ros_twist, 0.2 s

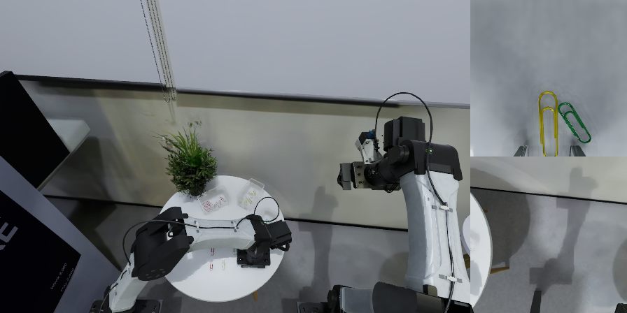R 270 -352 312, 49 -1 -87, 0 -100 1, 92. L 152 -71 13, 7 0 -100, -3 -100 0, 28. Camera -123 -11 806, 70 0 -72, 1 -100 1

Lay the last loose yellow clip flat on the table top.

right_twist: {linear: {x: 0.000, y: 0.000, z: 0.000}, angular: {x: 0.00, y: 0.00, z: 0.00}}
right_gripper: {position: 0.092}
left_twist: {linear: {x: -0.003, y: 0.005, z: -0.005}, angular: {x: 0.00, y: 0.00, z: 0.00}}
left_gripper: {position: 0.004}
